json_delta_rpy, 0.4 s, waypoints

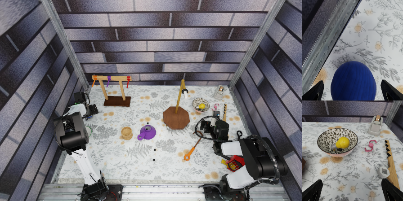R 380 -309 76, 91 -10 -40, -9 -99 4, 94. L 453 482 43, 44 23 -87, 46 -89 0, 89. Camera -120 59 893, 63 0 -78, 0 -100 0

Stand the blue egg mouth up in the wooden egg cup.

{"right": {"position": {"x": 0.0, "y": 0.0, "z": 0.1}}, "left": {"position": {"x": 6.5, "y": 3.0, "z": -1.8}, "rotation": {"roll": 0.0, "pitch": -1.2, "yaw": -0.2}, "grip": 0.84}}
